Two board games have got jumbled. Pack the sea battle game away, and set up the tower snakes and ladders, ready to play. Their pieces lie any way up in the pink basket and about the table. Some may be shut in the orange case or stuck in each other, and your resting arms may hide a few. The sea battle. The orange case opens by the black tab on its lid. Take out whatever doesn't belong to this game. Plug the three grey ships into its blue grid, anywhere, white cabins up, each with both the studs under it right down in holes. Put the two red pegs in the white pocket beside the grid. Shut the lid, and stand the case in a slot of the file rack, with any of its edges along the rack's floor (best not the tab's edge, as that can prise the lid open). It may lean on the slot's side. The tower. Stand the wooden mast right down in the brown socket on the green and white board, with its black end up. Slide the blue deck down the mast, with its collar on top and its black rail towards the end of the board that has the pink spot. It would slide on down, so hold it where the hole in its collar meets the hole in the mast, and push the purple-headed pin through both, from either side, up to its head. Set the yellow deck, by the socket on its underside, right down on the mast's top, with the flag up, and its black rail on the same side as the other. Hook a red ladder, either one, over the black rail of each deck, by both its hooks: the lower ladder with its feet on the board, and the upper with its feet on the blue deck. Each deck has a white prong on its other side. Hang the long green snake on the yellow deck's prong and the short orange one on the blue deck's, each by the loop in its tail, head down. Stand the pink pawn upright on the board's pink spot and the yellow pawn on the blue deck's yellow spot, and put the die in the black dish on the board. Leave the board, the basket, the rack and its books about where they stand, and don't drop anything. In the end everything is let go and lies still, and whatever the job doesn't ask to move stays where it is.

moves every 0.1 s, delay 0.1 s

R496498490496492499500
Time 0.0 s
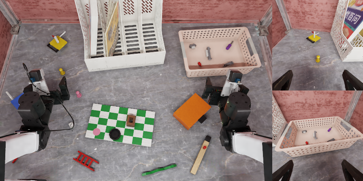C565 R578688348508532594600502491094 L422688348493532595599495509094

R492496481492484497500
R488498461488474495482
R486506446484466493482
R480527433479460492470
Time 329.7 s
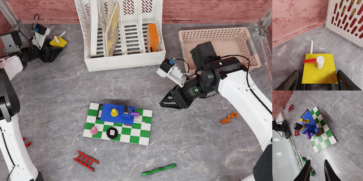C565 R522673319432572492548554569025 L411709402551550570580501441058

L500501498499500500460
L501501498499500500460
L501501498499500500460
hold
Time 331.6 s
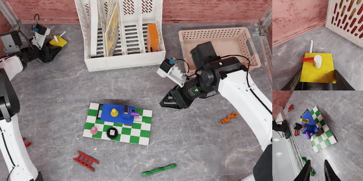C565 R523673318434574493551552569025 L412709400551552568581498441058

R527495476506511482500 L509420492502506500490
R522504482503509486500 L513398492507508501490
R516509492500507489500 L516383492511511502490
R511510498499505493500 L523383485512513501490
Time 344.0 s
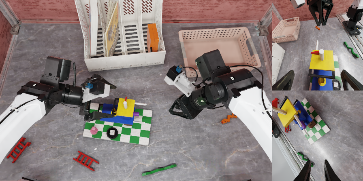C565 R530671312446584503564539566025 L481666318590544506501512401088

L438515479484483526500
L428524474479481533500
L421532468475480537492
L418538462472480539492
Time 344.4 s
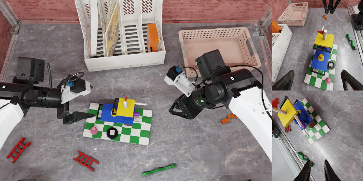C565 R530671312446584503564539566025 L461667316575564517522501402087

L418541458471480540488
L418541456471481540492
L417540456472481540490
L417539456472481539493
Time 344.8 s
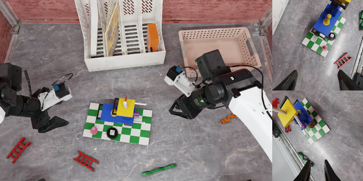C565 R530671312446584503564539566025 L437677308545588514545491411073

L417541455472480539492
L418545453470479539494
L422548452469478538500
L424548454469478537500
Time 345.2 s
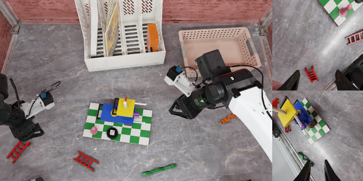C565 R530671312446584503564539566025 L414688299511599499567492426066

L434543460473481534500
L443538465477484530500
L462524474484490522500
L476513481489494515500
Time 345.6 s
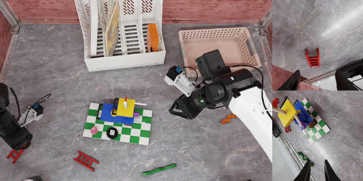C565 R530671312446584503564539566025 L398700291489597478581496441066

L487505486492498510500
L492504485493499507500
L495504484492500505500
L496504484492500504500
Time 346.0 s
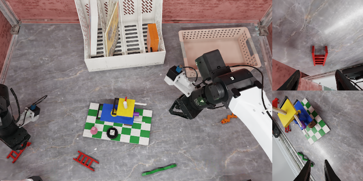C565 R530671312446584503564539566025 L396701291483596478582501443066

L497503486493500503500
L499502490494500501500
L500501492496500500500
L501500495
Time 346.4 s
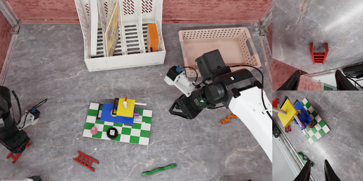C565 R530671312446584503564539566025 L395702288481594473582501443066

L501499497
L501499498
hold
hold
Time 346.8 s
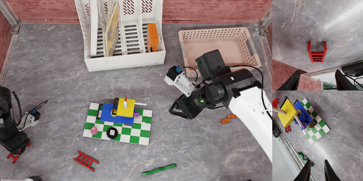C565 R530671312446584503564539566025 L395701287481594472582500443066

hold
hold
L498506499
L496512498
L495517497501501500500
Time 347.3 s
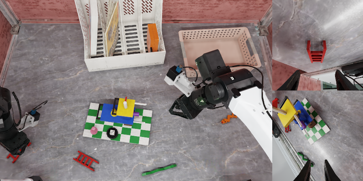C565 R530671312446584503564539566025 L395702286482594470583499444066

L493519500
L493520502502503501500
L492520502502503502500
L493516503502503502500
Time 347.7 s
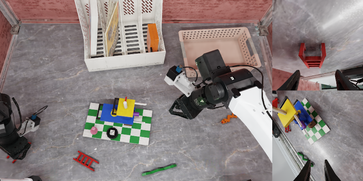C565 R530671312446584503564539566025 L394708283482594469583498445066

L493513504502502502500
L493509506502502502500
L494508505502502501500
L495506504
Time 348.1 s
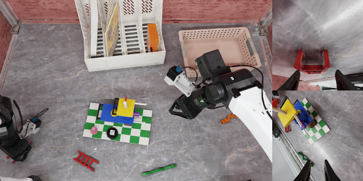C565 R530671312446584503564539566025 L393711283482594470583498445066

L496504504
L497503504
L497502504
L498502504
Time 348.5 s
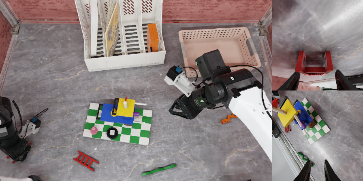C565 R530671312446584503564539566025 L393711283482594471583499444066

L498502503
L499502502
hold
hold
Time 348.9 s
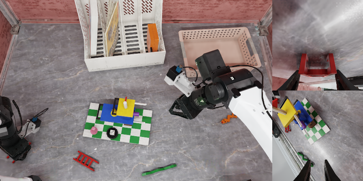C565 R530671312446584503564539566025 L392712284481594472582500443066

hold
hold
L500500500500500500460
L500500500500500500460
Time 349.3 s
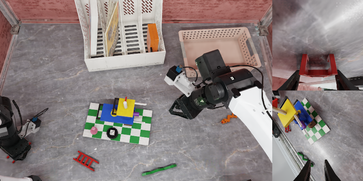C565 R530671312446584503564539566025 L392712284481594472582500443048

L500500500500500500460
L500500500500500500467
L500500500500500500468
L500500500500500500468
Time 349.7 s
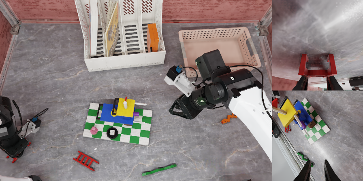C565 R530671312446584503564539566025 L392712284481594472582500443033

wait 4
R494491504496505503500 L503484500500501499490
R488483508491509505500 L505468499500501497490
R484482512488512507500 L525452509505510489490
R482487513486512508500 L544442521511518480490
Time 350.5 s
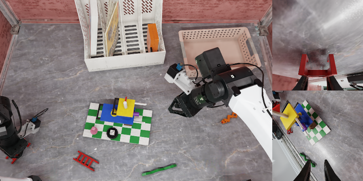C565 R528668315444582503567543561025 L393706284481594472581499442033

R488496506488509506500 L566446527513525473490
R492498502492506504500 L578452526512527468490
R495497501496503502500 L584459525511527466490
R496496501498501502500 L586461527512526466490
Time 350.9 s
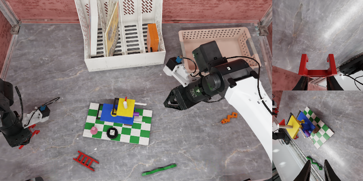C565 R525668316440580500569551551025 L412692295498599489560492420033

R497497501 L587461529513526466490
R497497501 L588462530514526466490
R498497502 L589464531514526465490
R498498501 L589467532513526465490
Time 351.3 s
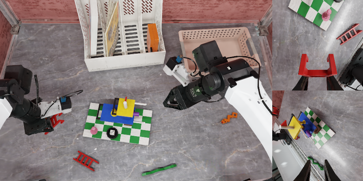C565 R525667316439580499568552551025 L436683304524597497531490405033

R499500501 L590470534514527464490
L591471537516527464490
L586478532516525466490
L581484528516523468490
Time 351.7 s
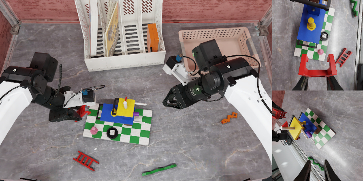C565 R524667316439579499568553551025 L461679313550587495501494400033

L559489519512515475490
L541491515509508482490
L528494509506504487490
L523499504504502490490
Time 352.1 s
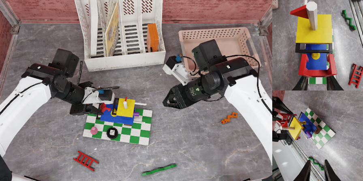C565 R524667316439579499568553551025 L474680316561579495488503401033

L518499501502501492490
L514496502500500493490
L511492503500500493490
L510491502500500493490
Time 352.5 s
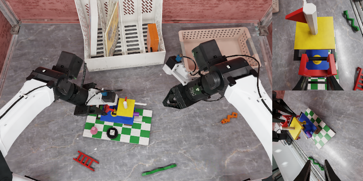C565 R524667316439579499568553551025 L476682316562578495487504401033

L510491502500500493490
L509491501500500494490
L508492501500500495490
L506494500500500496490
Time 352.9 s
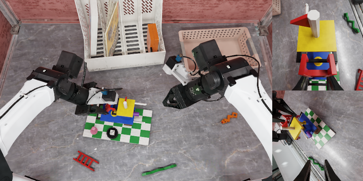C565 R524667316439579499568553551025 L478681317565576495487504401033

L504495501
L502497501
hold
hold
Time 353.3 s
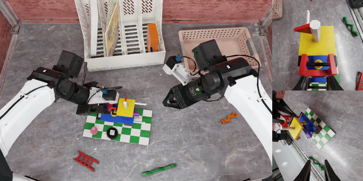C565 R524667316439579499568553551025 L479680317567574495487504401033

hold
L499502500499500501490
L499505500
L499508500497500502490
L499511500496500502490
L499513500496500502490
L499513500496500502490
L499509500497500502490
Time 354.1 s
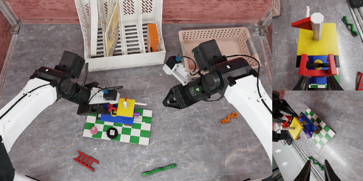C565 R524667316439579499568553551025 L479682317566575493487501401033

L499507500
L499505500
L499503500
L499503500
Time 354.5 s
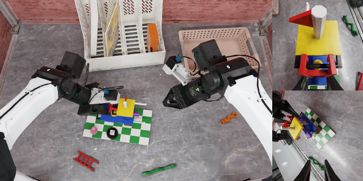C565 R524667316439579499568553551025 L479683317566575492487500401033

L499503500
L499502500
hold
hold
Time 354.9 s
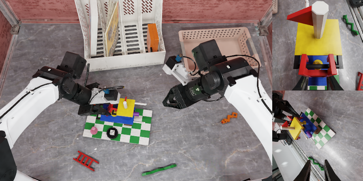C565 R524667316439579499568553551025 L479684317565575491487499401033

hold
L498503500500501499490
L497506499499501499490
L497506499
L498504498
L498502498
L498502498
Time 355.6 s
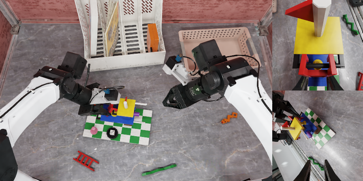C565 R524667316439579499568553551025 L479685317565575490487498401033

L498502498
L498502498
L498502498
L499502498
L500502497
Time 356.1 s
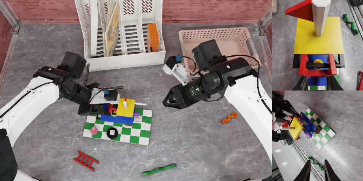C565 R524667316439579499568553551025 L479685317565575490486499401033

L500502497
L500502498
L500502498
L500502498
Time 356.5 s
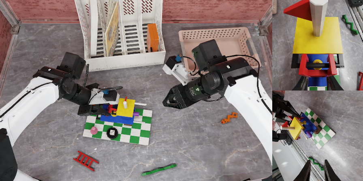C565 R524667316439579499568553551025 L479685317567574490486499401033

L499501499
L499502499
L499502499
L499501499
L499501499
L499501499
hold
L499501499499499501528
L499501499499499501528
L499501499499500500524
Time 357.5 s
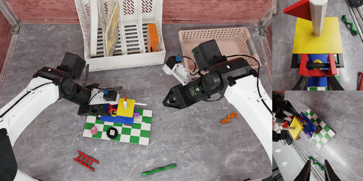C565 R524667316439579499568553551025 L479686316566574489486498401057

L500498502
L501498504
L501497504
L501497504
L501496504
L501496504
L501496504
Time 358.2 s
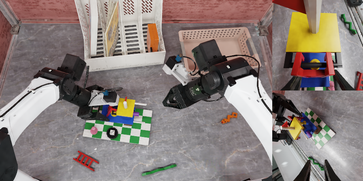C565 R524667316439579499568553551025 L479686316566574488486497401058

L501497503
L501499501
L500499501
hold
L496490501504498499500
L491481501507497498500
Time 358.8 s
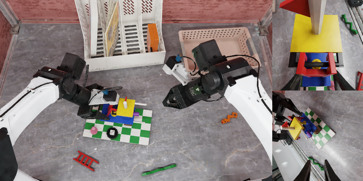C565 R524667316439579499568553551025 L478686316566574489486498401058

L483471497511497502500
L476465492513498506500
L469481469512506519500
L463500450510511532500
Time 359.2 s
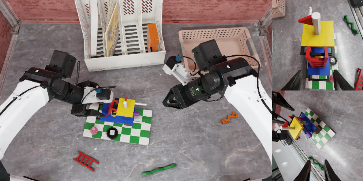C565 R524667316439579499568553551025 L473676316564576500489509401058

L460523434508515541505
L459539424506516546505
L457552426506515547505
L457556436507513546500
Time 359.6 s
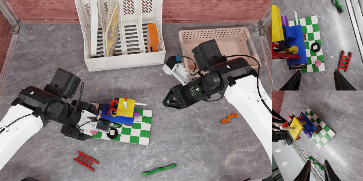C565 R524667316439579499568553551025 L466684293532595498465509407062

L460554453508509540500
L464549468509506534500
L474531488509501522500
L484515501509498512500
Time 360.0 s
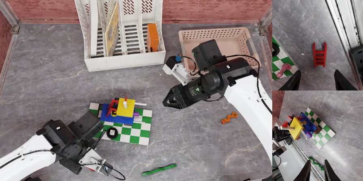C565 R524667316439579499568553551025 L457699277497600498450497413063

L491505507507496506500
L493503505505497504500
L492503502503498503500
L493503501503498503500
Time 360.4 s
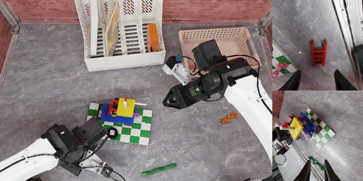C565 R524667316439579499568553551025 L456700279495600503452500412063

L494503500502499503500
L496502499
hold
hold
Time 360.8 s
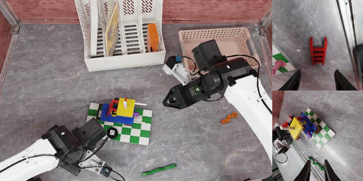C565 R524667316439579499568553551025 L455701279491600504453500412063

hold
hold
hold
hold
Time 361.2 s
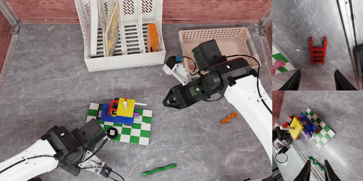C565 R524667316439579499568553551025 L455701279492600505453500412063

hold
L500506500
L500513501
L500518501
L500519503
L501520503
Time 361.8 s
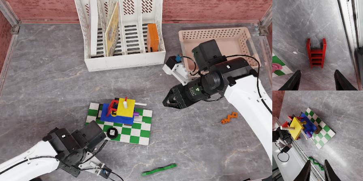C565 R524667316439579499568553551025 L454705279491600504453500412063

L501520504
L501517504
L501513504
L501509504
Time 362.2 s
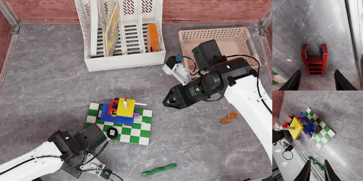C565 R524667316439579499568553551025 L454710278492600504453500412063

L500507504
L500505503
L499504502
L499503501
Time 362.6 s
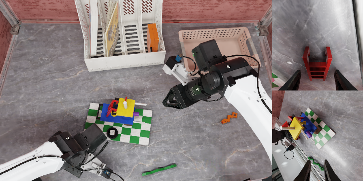C565 R524667316439579499568553551025 L454711279493600505454501411063

L498503501
L498503500
L498502500
hold
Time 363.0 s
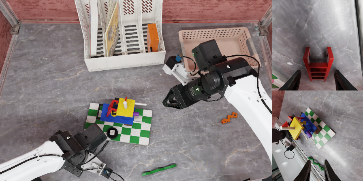C565 R524667316439579499568553551025 L454712279492600505453501412063

hold
hold
hold
L500500500499499500460
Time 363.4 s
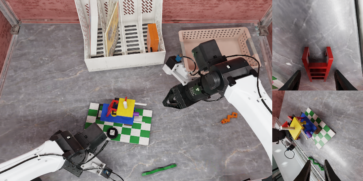C565 R524667316439579499568553551025 L454712279492600505453500412063

L500500500499499500460
L500500500500500500460
L501500500500500499468
L501500500500500499468
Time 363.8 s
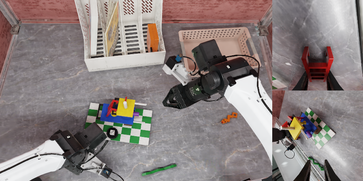C565 R524667316439579499568553551025 L454712279492600504453500412033

L501500499500500500468
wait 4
L501487499499501499490
L501474497498501499490
L503455512495497488490
L506441528493494477490
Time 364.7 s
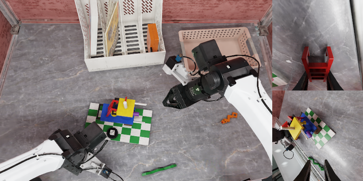C565 R524667316439579499568553551025 L454707280494600503454500411033

L504442544490491468490
L506449547488493463490
L511463548487496460490
L516470549487497457490
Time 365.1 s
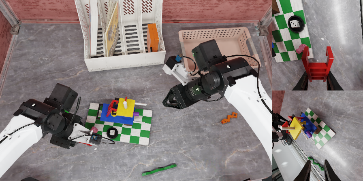C565 R524667316439579499568553551025 L452691300525597497474504404033

L522483550489496456490
L525491552491494455490
L528505537494495462490
L529513528497495469490
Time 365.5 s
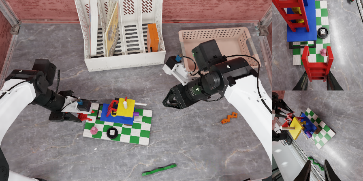C565 R524667316439579499568553551025 L455693315560579488484497401033

L525509517501497479490
L520507510502498486490
L517506505502499491490
L516507502501499493490
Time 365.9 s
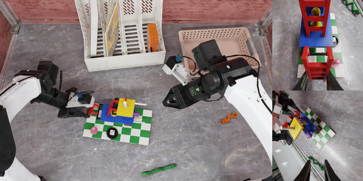C565 R524667316439579499568553551025 L460697319570570491486501401033

L513505500499499494490
L509502501499499495490
L506499501499499496490
L506498500498499496490
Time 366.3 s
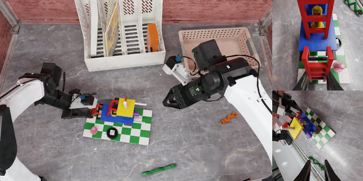C565 R524667316439579499568553551025 L462699319571569491486502401033

L506498499498499496490
L506498498498499496490
L505498498498500497490
L503499498
